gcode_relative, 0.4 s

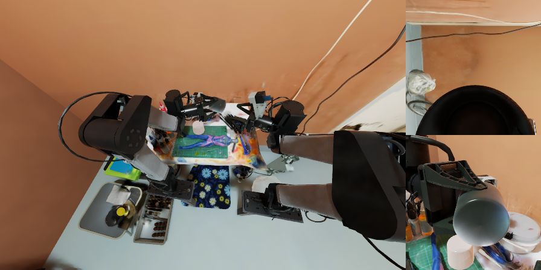R 295 -45 203, 40 91 -1, 91 -40 -1, 92. L 336 42 201, 36 -93 0, 2 0 100, 64. Camera -81 -1 548, 57 17 -80, 17 -98 -9

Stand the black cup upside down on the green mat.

T1 G91 G1 X17.3 Y32.0 Z1.3 A-0.1 B-0.1 C-0.3 S92.2
T2 G91 G1 X0.0 Y0.0 Z0.0 A0.0 B0.0 C0.0 S58.9
